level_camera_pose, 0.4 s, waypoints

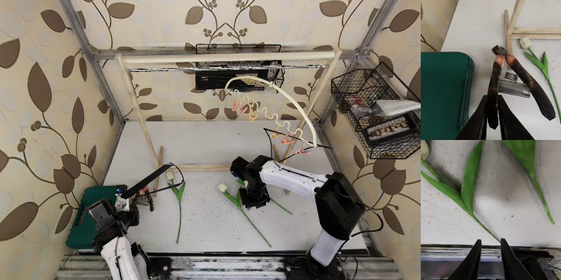R 160 819 331, 5 99 -12, 99 -4 11, 31. L -313 804 320, -2 72 70, 100 -3 6, 18. Camera 892, -1 77 64, 100 1 0
R540705333505599488599496511031 L422701330498572570600497506018

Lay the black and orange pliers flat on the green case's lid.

R534709332511598484585499552030 L394698320476564573594498533000
